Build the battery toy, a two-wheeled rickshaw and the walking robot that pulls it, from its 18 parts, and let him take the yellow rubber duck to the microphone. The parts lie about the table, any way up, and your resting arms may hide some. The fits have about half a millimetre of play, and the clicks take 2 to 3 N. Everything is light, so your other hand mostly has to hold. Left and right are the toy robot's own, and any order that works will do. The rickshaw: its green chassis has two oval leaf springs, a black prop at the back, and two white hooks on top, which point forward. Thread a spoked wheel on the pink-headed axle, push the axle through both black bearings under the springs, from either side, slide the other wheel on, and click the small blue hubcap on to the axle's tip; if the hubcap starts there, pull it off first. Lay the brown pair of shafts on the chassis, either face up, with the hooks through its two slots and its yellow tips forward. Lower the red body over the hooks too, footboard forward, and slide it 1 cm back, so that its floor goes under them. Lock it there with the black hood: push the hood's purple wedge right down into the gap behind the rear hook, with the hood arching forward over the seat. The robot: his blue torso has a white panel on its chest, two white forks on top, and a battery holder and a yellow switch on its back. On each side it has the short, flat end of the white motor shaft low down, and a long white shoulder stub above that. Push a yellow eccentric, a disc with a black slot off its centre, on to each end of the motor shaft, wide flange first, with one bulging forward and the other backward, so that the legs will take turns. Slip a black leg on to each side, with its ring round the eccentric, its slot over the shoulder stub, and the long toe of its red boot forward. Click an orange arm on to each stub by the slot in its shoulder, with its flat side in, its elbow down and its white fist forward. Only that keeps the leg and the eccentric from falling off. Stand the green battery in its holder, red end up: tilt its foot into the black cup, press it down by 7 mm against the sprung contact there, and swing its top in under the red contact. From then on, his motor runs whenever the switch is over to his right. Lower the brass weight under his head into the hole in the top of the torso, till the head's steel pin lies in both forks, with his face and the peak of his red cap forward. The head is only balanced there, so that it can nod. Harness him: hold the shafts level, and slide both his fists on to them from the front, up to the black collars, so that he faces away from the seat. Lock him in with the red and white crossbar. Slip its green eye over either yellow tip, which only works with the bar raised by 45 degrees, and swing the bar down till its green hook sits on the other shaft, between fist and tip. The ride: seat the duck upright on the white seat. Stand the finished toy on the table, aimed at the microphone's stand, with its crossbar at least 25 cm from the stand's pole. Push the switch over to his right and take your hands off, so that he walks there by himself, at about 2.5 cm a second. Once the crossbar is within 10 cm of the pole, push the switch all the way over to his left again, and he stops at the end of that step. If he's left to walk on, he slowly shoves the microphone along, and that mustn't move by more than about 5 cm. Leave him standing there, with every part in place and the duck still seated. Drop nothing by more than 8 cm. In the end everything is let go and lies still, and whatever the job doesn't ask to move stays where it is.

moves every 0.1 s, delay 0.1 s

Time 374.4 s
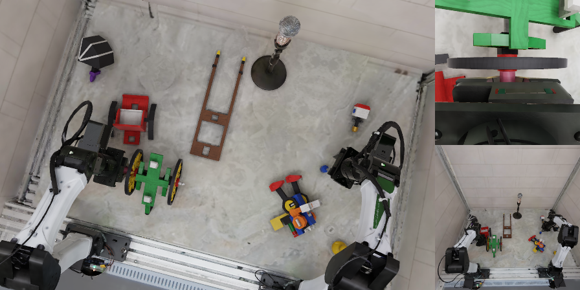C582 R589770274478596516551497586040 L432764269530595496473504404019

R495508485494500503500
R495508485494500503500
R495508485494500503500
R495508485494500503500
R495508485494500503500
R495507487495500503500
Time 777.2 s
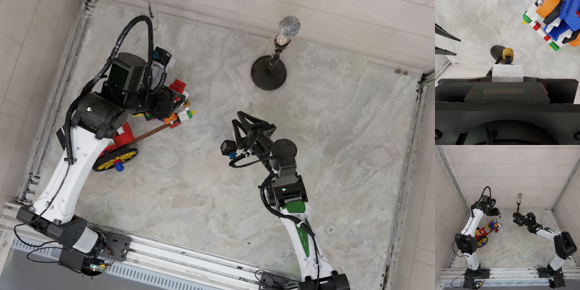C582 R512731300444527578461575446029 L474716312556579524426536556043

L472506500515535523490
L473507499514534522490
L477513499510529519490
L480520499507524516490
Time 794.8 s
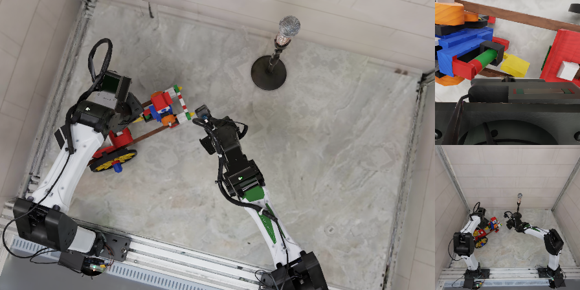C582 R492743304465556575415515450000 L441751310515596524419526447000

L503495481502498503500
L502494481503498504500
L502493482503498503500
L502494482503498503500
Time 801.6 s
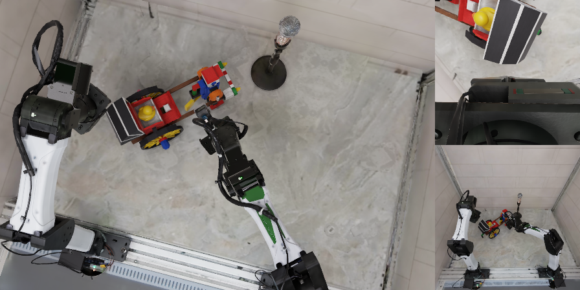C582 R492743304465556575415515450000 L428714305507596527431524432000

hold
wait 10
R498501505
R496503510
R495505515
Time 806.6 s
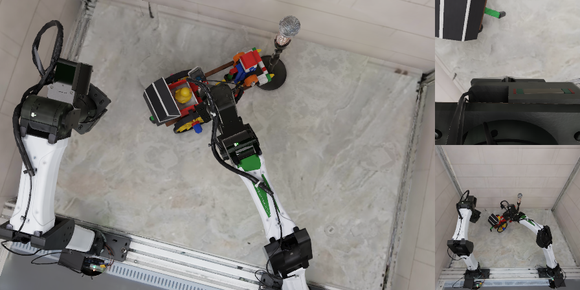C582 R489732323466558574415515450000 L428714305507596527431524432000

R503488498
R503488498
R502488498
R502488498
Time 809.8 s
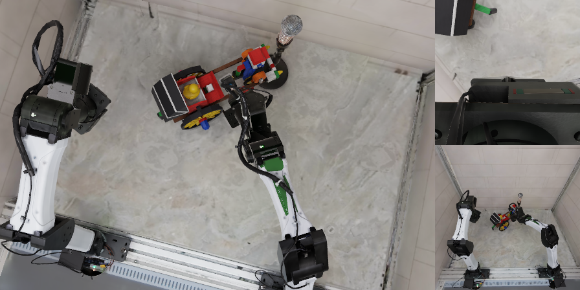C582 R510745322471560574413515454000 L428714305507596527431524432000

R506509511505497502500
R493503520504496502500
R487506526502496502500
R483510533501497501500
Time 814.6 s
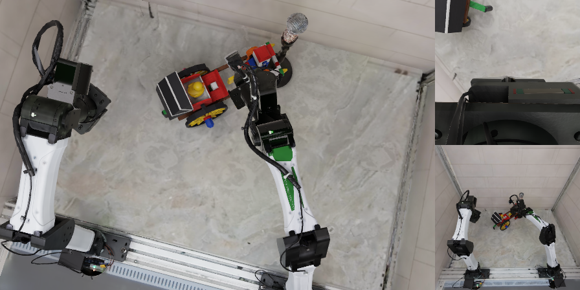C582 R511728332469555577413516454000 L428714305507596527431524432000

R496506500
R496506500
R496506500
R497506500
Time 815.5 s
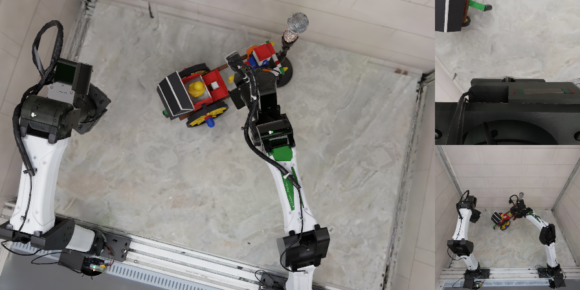C582 R511729331469556577413516454000 L428714305507596527431524432000

R510527491500498500500
R510516493504497501500
R512509494506497502500
R512508494506498502500
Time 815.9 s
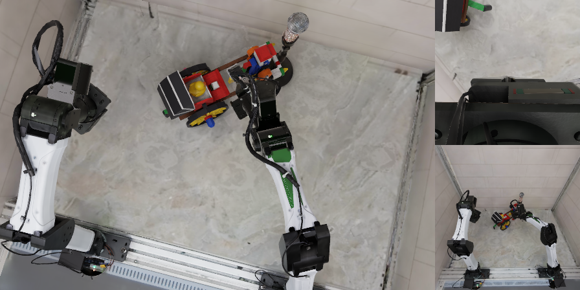C582 R514743327470561573413514452000 L428714305507596527431524432000

R510510494506498502500
R505510502506497502500
R501509509505497502500
R495502521505498501500
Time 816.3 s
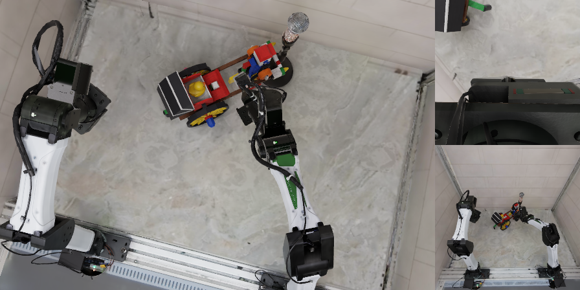C582 R517747325469559574413514452000 L428714305507596527431524432000

R491504528503498501500
R488508534
R489517531
R489523528495499500500
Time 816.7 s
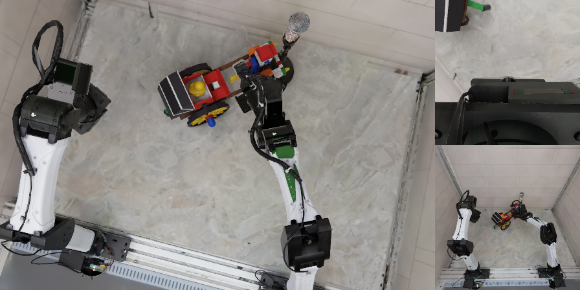C582 R516742334468552579413517453000 L428714305507596527431524432000

R488526526494499499500
R491526517494499499500
R495527506494499499500
R499527499493499499500
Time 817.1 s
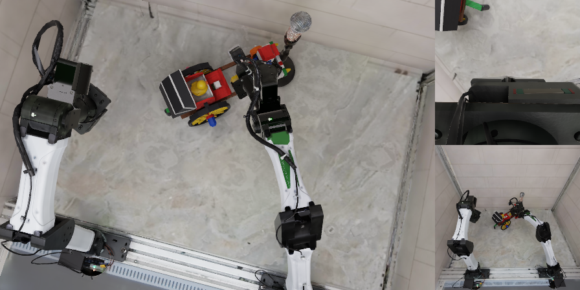C582 R513742343467552579413517453000 L428714305507596527431524432000

R500523500495500499500
R500516496496500499500
R501509493496500499500
R502493486496499499500
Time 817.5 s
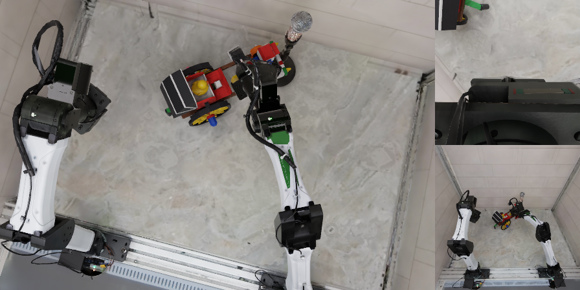C582 R513743342467554578414516452000 L428714305507596527431524432000

R503478481496499499500
R504460477
R505447476
R503459482
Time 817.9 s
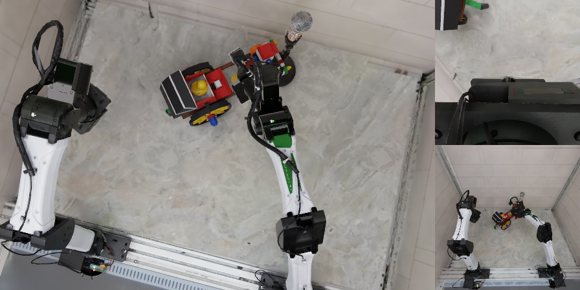C582 R514737338468557576414515452000 L428714305507596527431524432000

R502477490
R501496495
R500507497
R500506498
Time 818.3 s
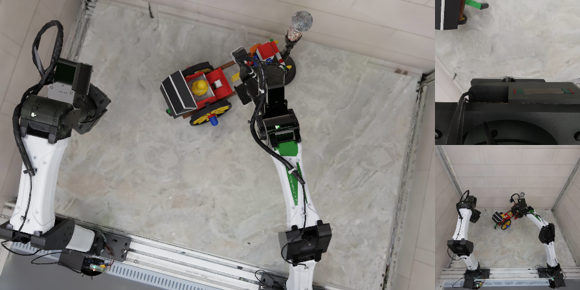C582 R514728335468555577414516452000 L428714305507596527431524432000

R500505499
R500504499
R500504500
R500503500
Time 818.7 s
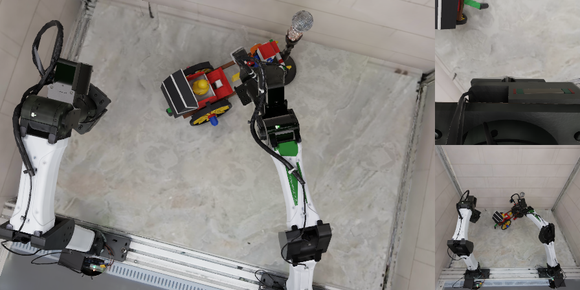C582 R515728334468556576414516452000 L428714305507596527431524432000

R500504500
R500503500
R500503500
R499503500
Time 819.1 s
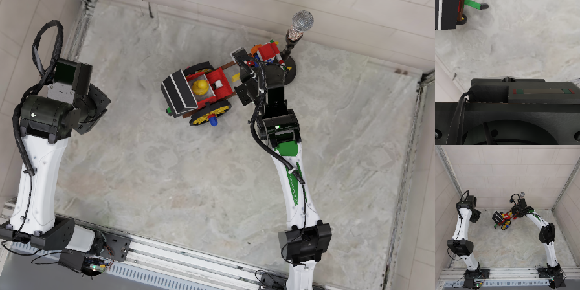C582 R515728334468556576414516452000 L428714305507596527431524432000

R499503500
R500503500
R500503500
R500503500
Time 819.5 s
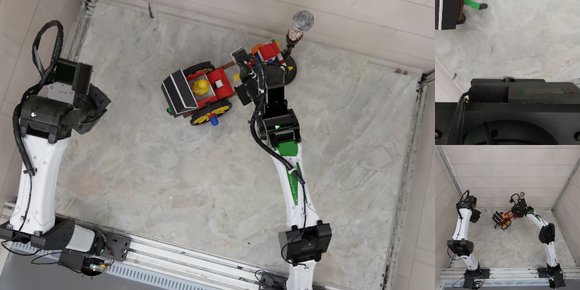C582 R515728334468556576414516452000 L428714305507596527431524432000

R499503500
R500503500
R499503500
R499503500
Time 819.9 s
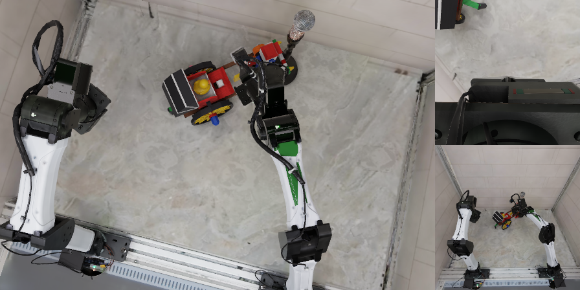C582 R515728334468556576414516452000 L428714305507596527431524432000

R499503500
R500503500
R500503500
R499503500
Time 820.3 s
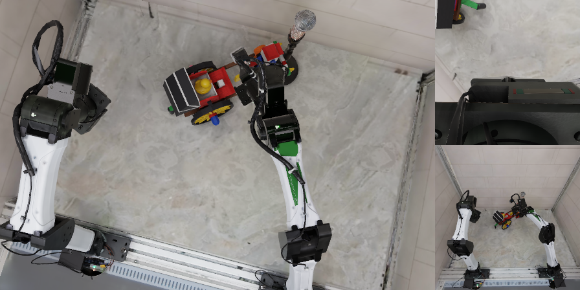C582 R515728334468556576414516452000 L428714305507596527431524432000

R499503500
R499503500
R499503500
R499503500
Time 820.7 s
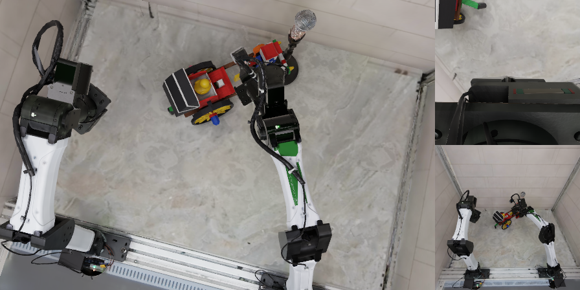C582 R515728334468556576414516452000 L428714305507596527431524432000

R499503500
R499503500
R499503500
R499503500
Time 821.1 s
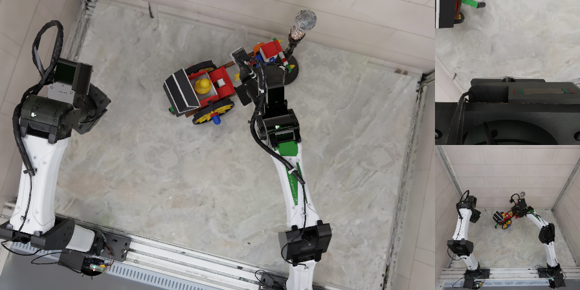C582 R514728334467556576414515452000 L428714305507596527431524432000

R499503500
R499503500
R500503500
R500503500
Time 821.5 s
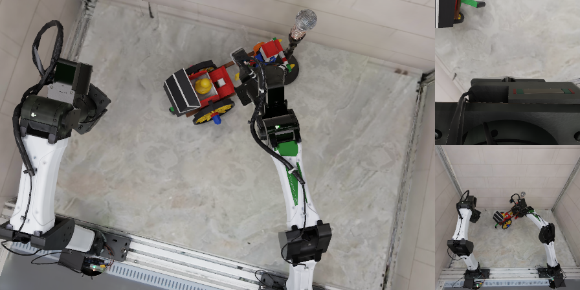C582 R514728334467556576414515451000 L428714305507596527431524432000

R500503500
R500503500
R501503500
R501503500
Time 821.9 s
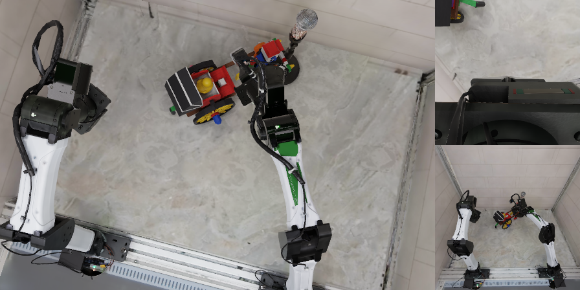C582 R514728334467556576414515451000 L428714305507596527431524432000

R500503500
R500503500
R500503500
R501503500
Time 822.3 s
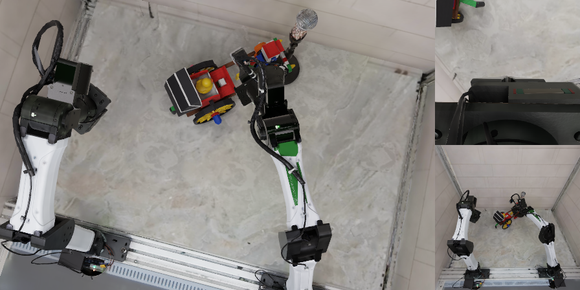C582 R514728334467556576414515451000 L428714305507596527431524432000

R500503500
R500503500
R500503500
R501503500
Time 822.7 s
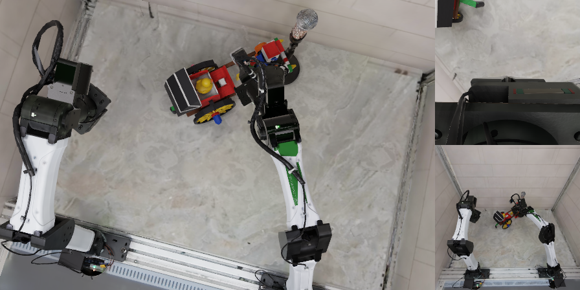C582 R514728334467556576414515451000 L428714305507596527431524432000

R500503500
R500503500
R500503500
R500503500
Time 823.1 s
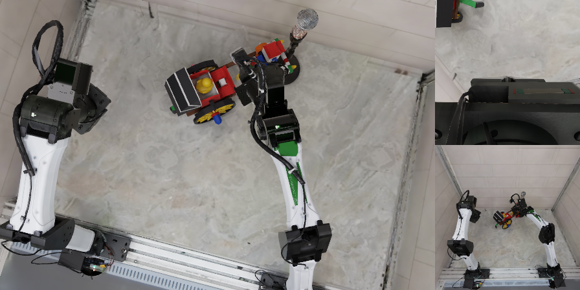C582 R514728334467556576414515451000 L428714305507596527431524432000

R500503500
R500503500
R501503500
R500503500
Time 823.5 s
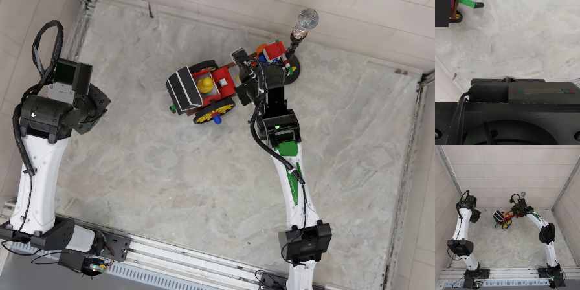C582 R514728334467556576414515451000 L428714305507596527431524432000

R500503500
R500502500
R500503500
R500503500
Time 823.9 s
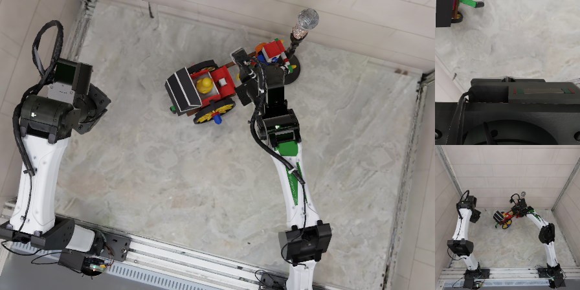C582 R514728334467556576414515451000 L428714305507596527431524432000

R500503500
R501503500
R501503500
R501503500
R511542498497506499500
R521581495495510498500
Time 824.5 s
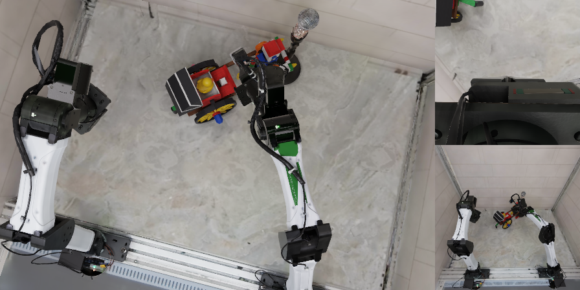C582 R514730334467556576414515451000 L428714305507596527431524432000

R518574499495510498500
R511534510501508499500
R500491530508506501500
R493492535506504501500
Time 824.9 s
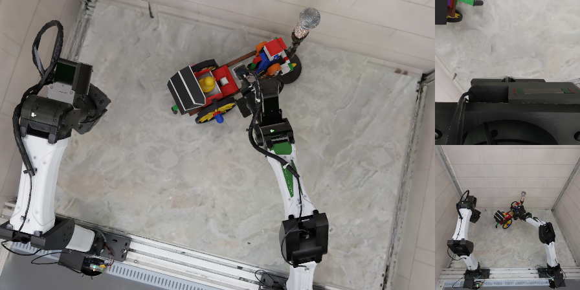C582 R517751331473564572412514454000 L428714305507596527431524432000

R491497536503504501500
R492504529500504501500
R494509517497503500500
R495509509497503500500
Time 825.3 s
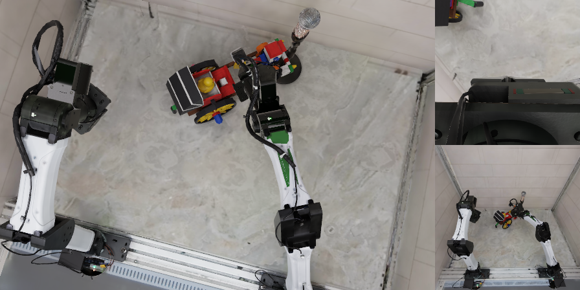C582 R515748342473558577411516457000 L428714305507596527431524432000

R496509504497502500500
R497508503498502500500
R496508503
R496508503
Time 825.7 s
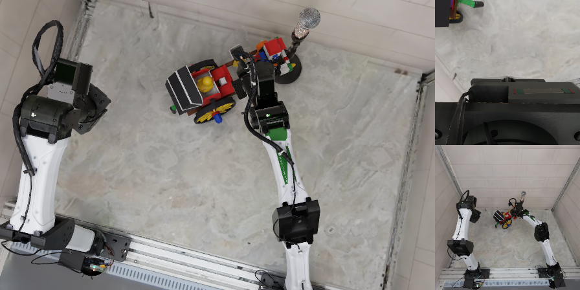C582 R515748343473559576411515457000 L428714305507596527431524432000

R495508504
R496507504
R496507504
R497506504
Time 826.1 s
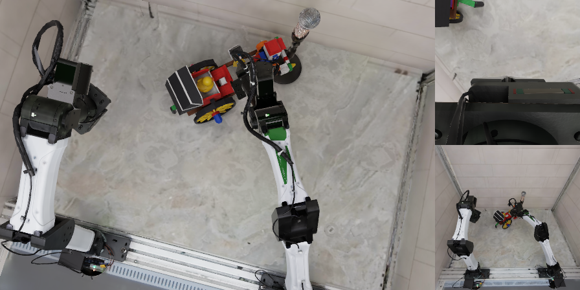C582 R514748343473560575411515456000 L428714305507596527431524432000

R497506505
R497506505
R497506504
R497506504
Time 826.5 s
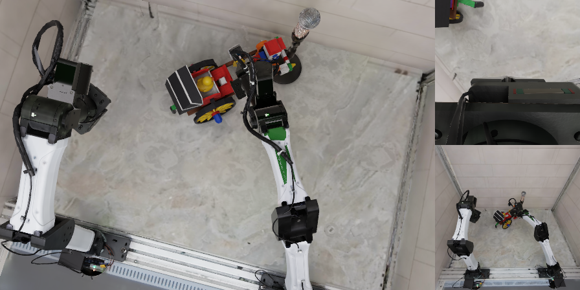C582 R514748343473560575411515456000 L428714305507596527431524432000

R497506504
R497506504
R497506504
R497506504
R498506503
R499504503
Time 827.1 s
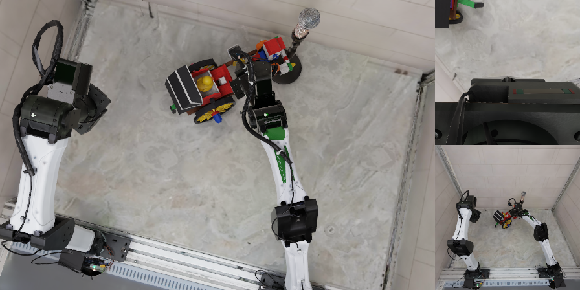C582 R513749343473560575411515457000 L428714305507596527431524432000

R500503503
R500503503
R500504503
R500504503
R500504503
R500503503
R500503503
R500503503
R500503503
R500503503
R500503503
R500503503
R500502503
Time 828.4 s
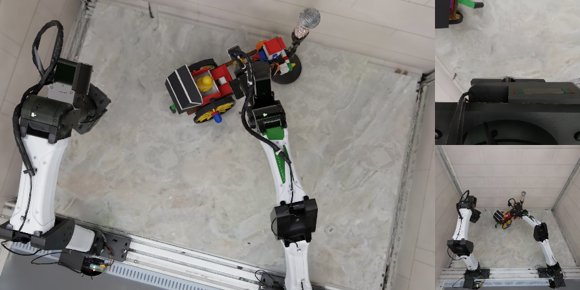C582 R513749344474560575411515457000 L428714305507596527431524432000

R501501502
R502499502
R502499502
R502499502
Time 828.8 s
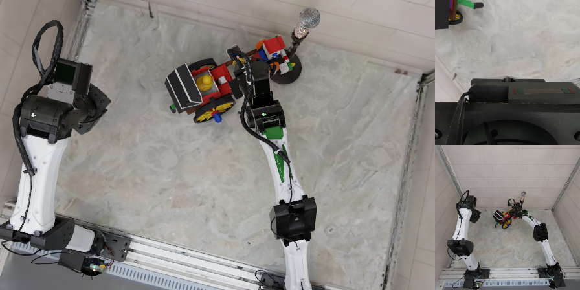C582 R513750344474560575411514457000 L428714305507596527431524432000

R503499500
R505499498
R506499496
R507499494
R508491493
R508479494
R508465492504501500500
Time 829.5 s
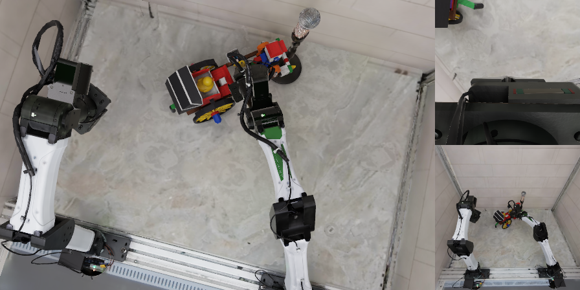C582 R513756343474563573411514457000 L428714305507596527431524432000

R509460490503500500500
R510446485503500501500
R512436481503500501500
R517429476
